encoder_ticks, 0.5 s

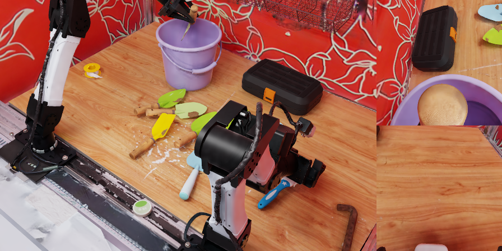R joints 5 83 17 39 16 -1, 351 -318 69, 88 -19 -44, -15 -98 13, 92. L joints -3 122 126 -62 44 80, 494 167 255, 36 -71 -60, -90 -9 -43, 22. Camera -440 -563 856, 59 47 -66, 63 -78 1
2103,2995,2239,2490,2226,2041,92,2016,3441,3478,1346,2553,2964,22

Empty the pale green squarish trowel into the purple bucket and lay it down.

2103,2995,2239,2490,2226,2041,92,1876,3386,3616,1135,2203,2826,11
